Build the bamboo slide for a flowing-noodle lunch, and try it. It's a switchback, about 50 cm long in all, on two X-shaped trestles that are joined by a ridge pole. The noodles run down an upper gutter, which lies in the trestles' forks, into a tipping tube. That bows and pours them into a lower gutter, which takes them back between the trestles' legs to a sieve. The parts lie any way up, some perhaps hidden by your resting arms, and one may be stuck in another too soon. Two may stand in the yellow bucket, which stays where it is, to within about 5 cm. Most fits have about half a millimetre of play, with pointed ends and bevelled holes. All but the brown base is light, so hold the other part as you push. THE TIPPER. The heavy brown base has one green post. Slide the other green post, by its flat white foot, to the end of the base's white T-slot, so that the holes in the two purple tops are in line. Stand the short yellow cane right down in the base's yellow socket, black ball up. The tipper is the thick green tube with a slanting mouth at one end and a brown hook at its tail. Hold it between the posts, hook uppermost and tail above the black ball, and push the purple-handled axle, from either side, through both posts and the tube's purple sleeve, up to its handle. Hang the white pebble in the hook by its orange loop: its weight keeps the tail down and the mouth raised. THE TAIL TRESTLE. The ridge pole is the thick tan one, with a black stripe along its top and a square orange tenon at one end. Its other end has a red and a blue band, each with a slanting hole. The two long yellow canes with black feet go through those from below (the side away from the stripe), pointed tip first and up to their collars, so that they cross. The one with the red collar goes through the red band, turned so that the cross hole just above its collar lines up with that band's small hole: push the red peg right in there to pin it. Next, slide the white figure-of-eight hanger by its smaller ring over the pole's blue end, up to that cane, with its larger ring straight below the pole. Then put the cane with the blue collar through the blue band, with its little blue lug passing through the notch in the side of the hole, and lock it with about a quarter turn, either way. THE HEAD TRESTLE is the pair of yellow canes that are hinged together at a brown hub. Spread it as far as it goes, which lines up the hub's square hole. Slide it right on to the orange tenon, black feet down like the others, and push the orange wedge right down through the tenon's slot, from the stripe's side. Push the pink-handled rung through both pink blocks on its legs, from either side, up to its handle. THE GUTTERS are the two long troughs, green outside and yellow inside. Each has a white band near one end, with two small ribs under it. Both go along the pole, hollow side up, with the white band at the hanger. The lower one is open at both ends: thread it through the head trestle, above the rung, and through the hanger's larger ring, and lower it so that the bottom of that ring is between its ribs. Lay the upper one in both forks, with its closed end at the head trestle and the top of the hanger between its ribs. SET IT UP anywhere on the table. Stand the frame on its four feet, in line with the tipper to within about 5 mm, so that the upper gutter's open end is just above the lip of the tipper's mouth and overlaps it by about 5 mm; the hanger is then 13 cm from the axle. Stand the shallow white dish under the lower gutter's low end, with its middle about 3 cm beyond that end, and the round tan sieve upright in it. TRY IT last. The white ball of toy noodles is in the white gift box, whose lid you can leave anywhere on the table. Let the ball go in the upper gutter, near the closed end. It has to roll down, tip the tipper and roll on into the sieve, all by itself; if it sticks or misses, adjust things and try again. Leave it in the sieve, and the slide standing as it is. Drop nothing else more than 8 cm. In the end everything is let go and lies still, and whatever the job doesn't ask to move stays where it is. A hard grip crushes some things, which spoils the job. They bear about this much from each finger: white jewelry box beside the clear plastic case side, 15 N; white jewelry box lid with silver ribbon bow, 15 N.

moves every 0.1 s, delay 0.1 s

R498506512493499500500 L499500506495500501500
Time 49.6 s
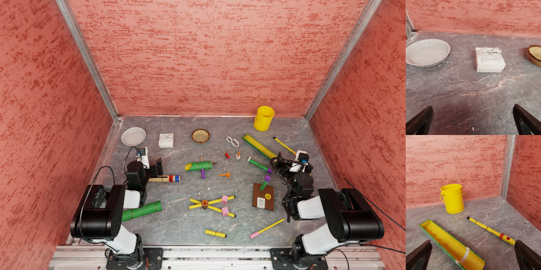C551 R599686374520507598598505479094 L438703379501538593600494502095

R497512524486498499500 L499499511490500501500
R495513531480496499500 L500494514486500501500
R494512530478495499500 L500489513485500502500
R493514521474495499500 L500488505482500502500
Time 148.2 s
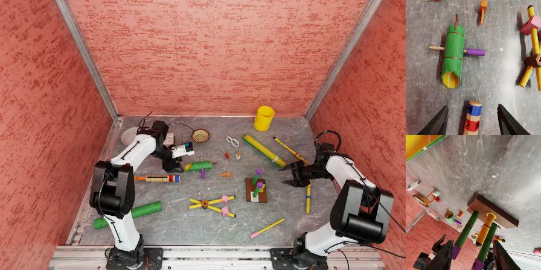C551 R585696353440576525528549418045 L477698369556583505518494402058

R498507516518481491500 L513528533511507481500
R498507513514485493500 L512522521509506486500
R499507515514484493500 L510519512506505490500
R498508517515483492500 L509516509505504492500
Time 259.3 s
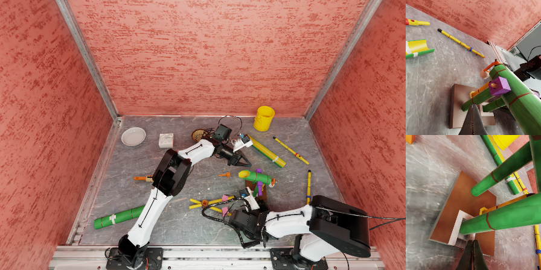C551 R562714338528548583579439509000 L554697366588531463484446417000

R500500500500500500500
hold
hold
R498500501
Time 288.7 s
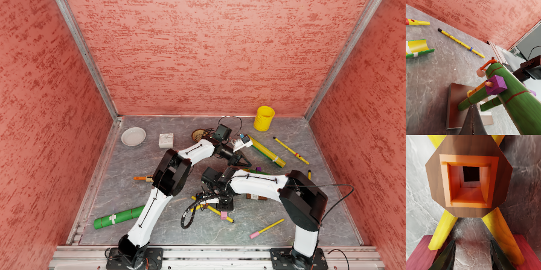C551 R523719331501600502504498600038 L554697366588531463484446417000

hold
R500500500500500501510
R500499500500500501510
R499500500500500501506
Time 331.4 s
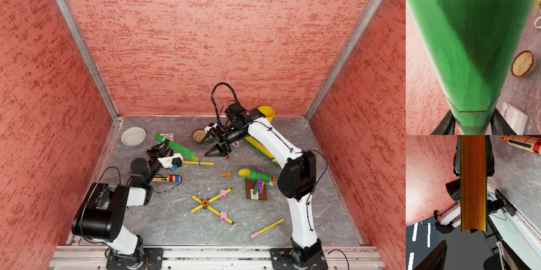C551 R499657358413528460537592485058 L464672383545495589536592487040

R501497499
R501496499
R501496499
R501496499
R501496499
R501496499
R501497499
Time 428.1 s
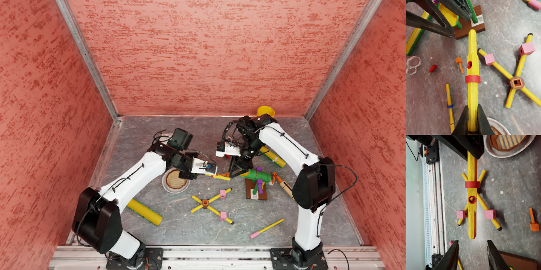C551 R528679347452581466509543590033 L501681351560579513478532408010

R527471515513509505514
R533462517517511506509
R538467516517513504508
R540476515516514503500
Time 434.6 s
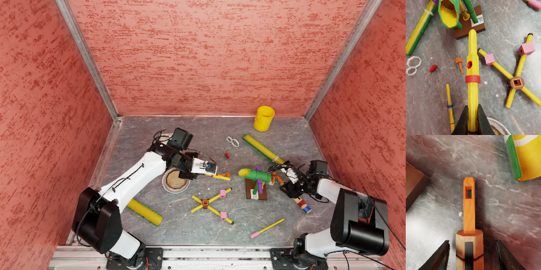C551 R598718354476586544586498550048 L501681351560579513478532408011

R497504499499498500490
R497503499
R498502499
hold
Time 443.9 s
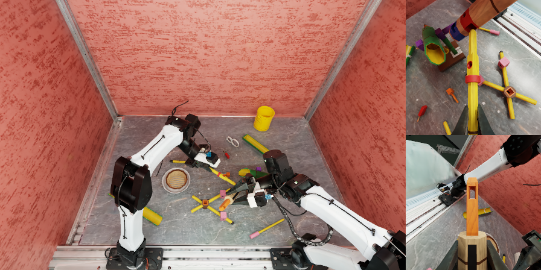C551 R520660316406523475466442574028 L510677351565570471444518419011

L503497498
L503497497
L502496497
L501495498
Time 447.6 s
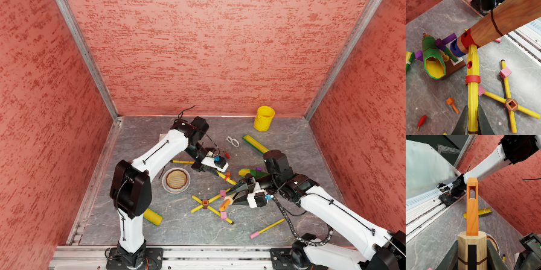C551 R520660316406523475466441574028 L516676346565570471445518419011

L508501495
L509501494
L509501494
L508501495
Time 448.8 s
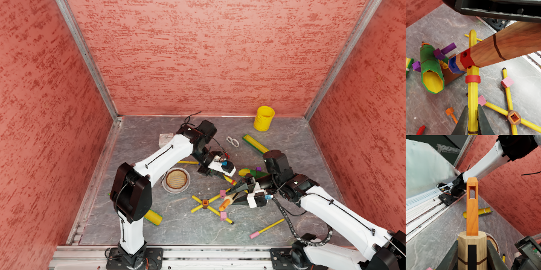C551 R520660316406523475466441574028 L522677342566570471445519419011

L508500495
L506500496
L504500498
L503501499
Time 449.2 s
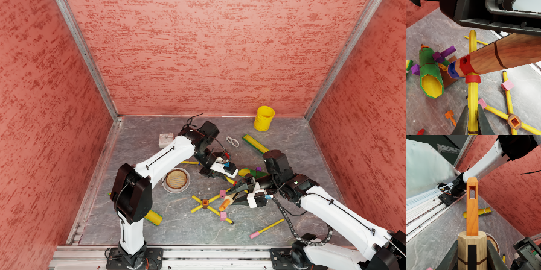C551 R520660316406523475466442574028 L524677341566570471445518419011

L503501499
L503501499
L503500499
L502500499
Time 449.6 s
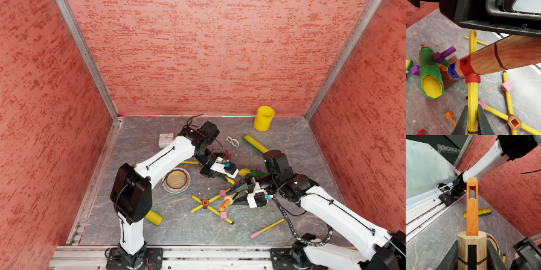C551 R520660316406523475466442574028 L524677341566570471445519419011

hold
hold
hold
hold
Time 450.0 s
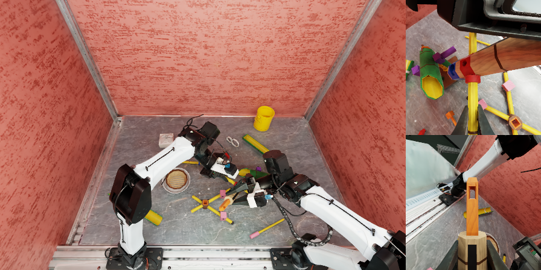C551 R520660316406523475466442574028 L525677341566570472445520419011

hold
L500500502501500500522
L499500503501499500522
L492493506500499500518
L483486509
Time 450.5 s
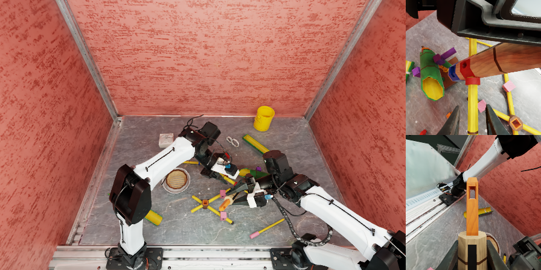C551 R520660316406523475466442574028 L525676340566570472445521419031

L477480512
L473474514
L479482510
L486493503
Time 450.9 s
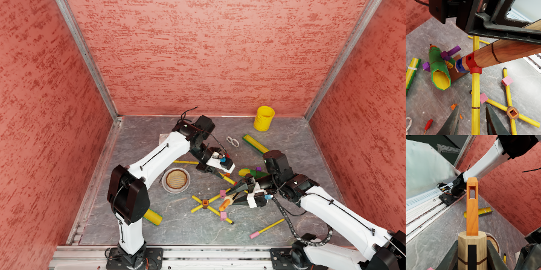C551 R520660316406523475466442574028 L520670344567570475446522419031

L492501499498502502500
L494502501
L496502503
L497501504
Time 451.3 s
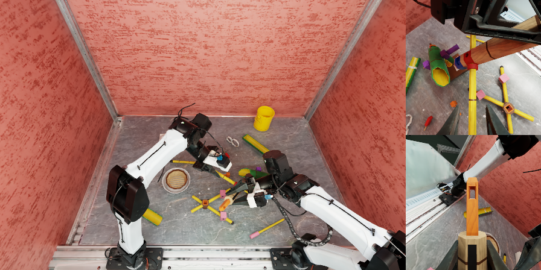C551 R520660316406523475466442574028 L518668343566570473445521419031

L498502504
L498504504
L499505503
L500505503
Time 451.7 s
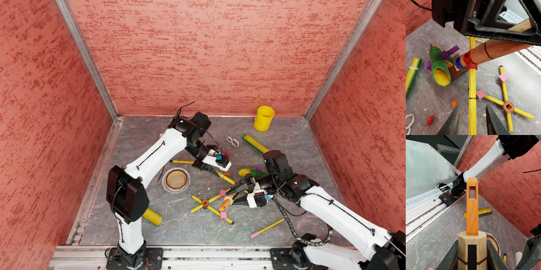C551 R520660316406523475466442574028 L517667343566570473444522420031

L501505502
L501503501
hold
hold
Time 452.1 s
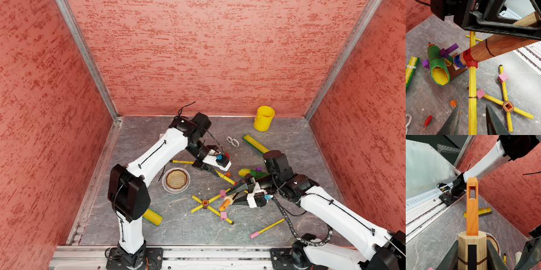C551 R520660316406523475466442574028 L517669344565570472444520419031

hold
L503500504499495503500
L505499509499490505500
L507499515499485508500
L506500520500481511500
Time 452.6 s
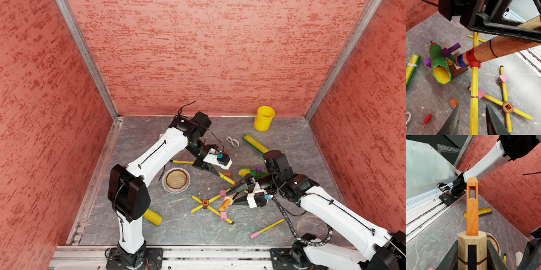C551 R520660316406523475466442574028 L518668345566571474448518416031

L507501522500478512500
L507502524500475512500
L507500526500473511505
L507499528500472510505
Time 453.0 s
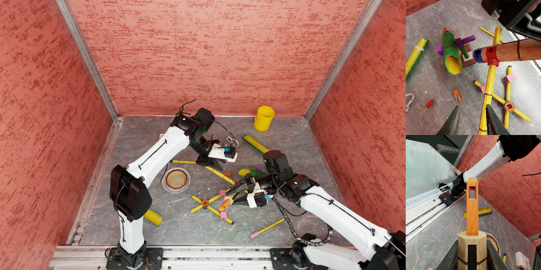C551 R520660316406523475466442574028 L519667350563576486464513408032

R501491501499501498490 L507496529501471508505
R503482503498502497490 L507495529501471507500
R505479505497504494490 L507493528501471505500
R508482506495506491490 L507492529502471504500
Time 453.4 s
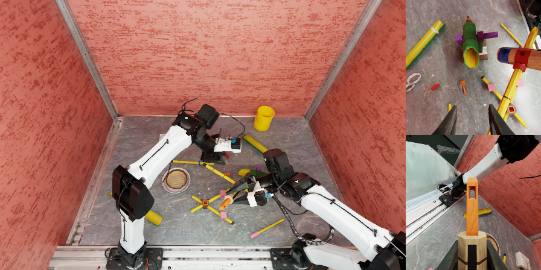C551 R520657316406524475466443575028 L521665357559581500487509401037

R510507506493508488490 L507491529502470502500
R511528505491509487490 L507490529502470501500
R510539504492507488490 L508492530502469500500
R508540503494506490490 L509494531502469500500
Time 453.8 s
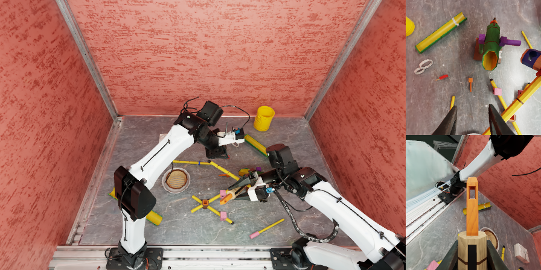C551 R522658318407531480466450580028 L522662363555582515516507402037

R506527503496504493490 L510503531501470500500
R504516502498503496490 L510509532501470501500
R502507503 L509518533500469502500
R502506502 L509522533500469502500
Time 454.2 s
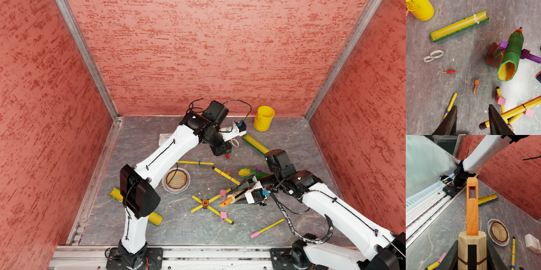C551 R523664318408534481466454582028 L524665368549584524537505407037

R502505502 L510525532500469502500
R502505501 L510527532501469501500
R501504501 L510527531502469501500
R501502500 L509527530503469500500
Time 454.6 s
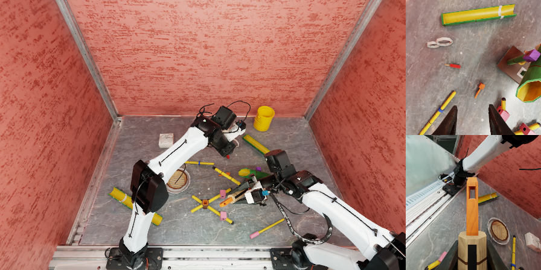C551 R523665318408535482467454582028 L526676374538588530560501420037

L508528529504469500500
L508528529505469500500
L507529527505469500500
L506530526505469500500
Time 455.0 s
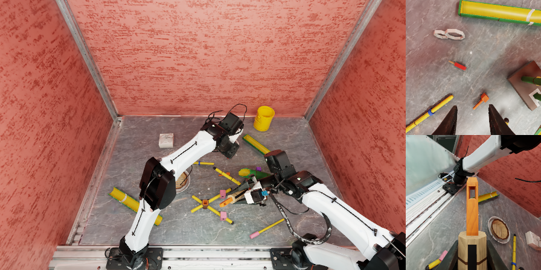C551 R524665319408535482467455583028 L529689380526590536581501441037

L505527525507470499500
L505523524509470498500
L504512520509477498500
L503512518509479499500
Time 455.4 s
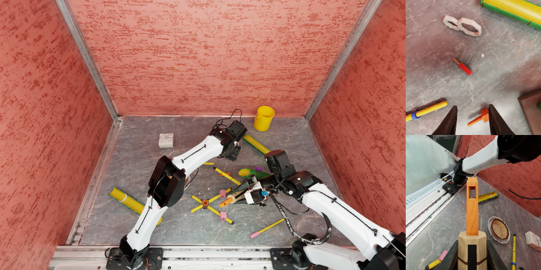C551 R524665318408535483467454583028 L530698383517590541592501460037

L502513516509481499500
L502514516509482500500
L502510514508485500500
L501509512508487501500
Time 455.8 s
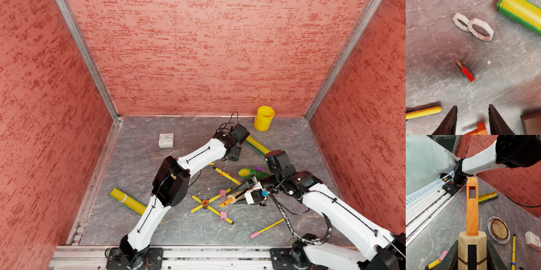C551 R524665318408535483467454582028 L530703385511589545597501474037

L500506512508488500500
L501504512509489500500
L501504511509489500500
L501508510508489501500
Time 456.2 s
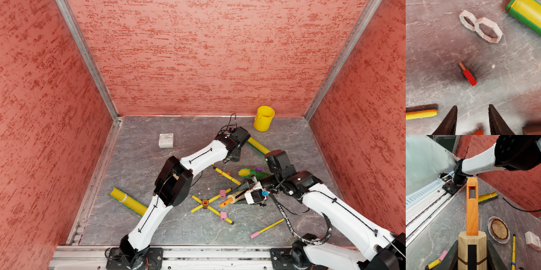C551 R524665318408535483467454582028 L531705386508588547598500483037

L500511509507490502500
L499510508506491503500
L499504508507493502500
L500498508507494502500
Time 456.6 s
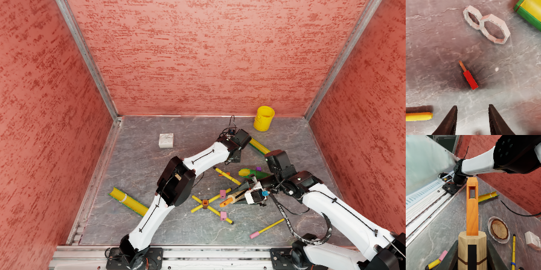C551 R524665318408535483467454582028 L531709387505588548599500489037

L500495508507496501500
L500495507507496502500
L500495507507497502500
L500496506506497502500
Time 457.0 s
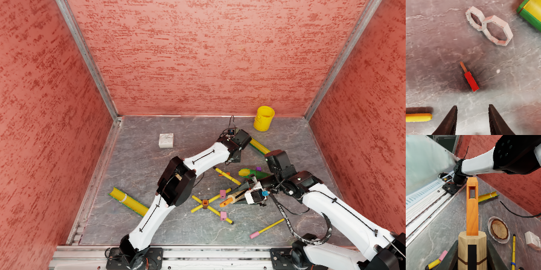C551 R524665318408535483467454582028 L531709387504587550600501491037

L500497505505498501500
L499499504503498501500
L498500503
L498502501
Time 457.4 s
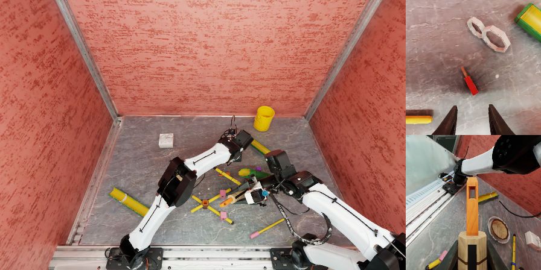C551 R524665318408535483467454583028 L531708389502584553600502493037

L499502500
L500502499
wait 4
L499509505
L498517510
L498516510
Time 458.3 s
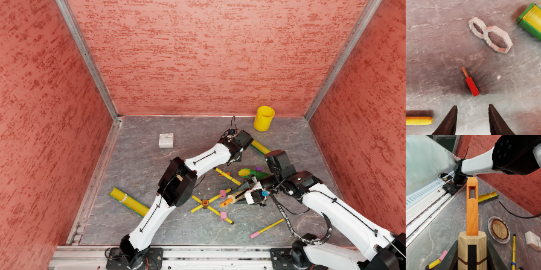C551 R524665318408535483467454583028 L531709389502584554600502494037

L499516510
L499512512
L500511513
L501507510
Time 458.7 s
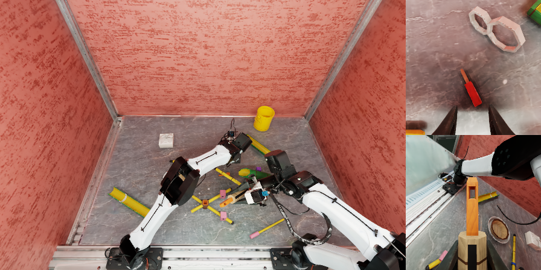C551 R524665318408535483467454583028 L531715391500585553600503494037

L501506509
L502503508
L503503509
L502504509
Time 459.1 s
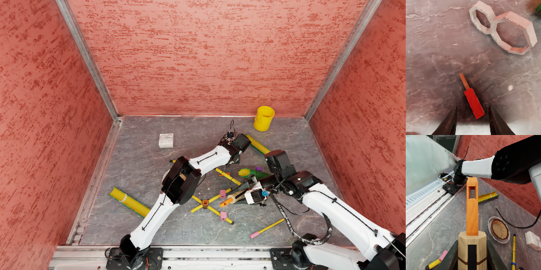C551 R524665318408535483467454583028 L531719393500585553600503494037

L501506508
L500506508
L501503506
L501500505
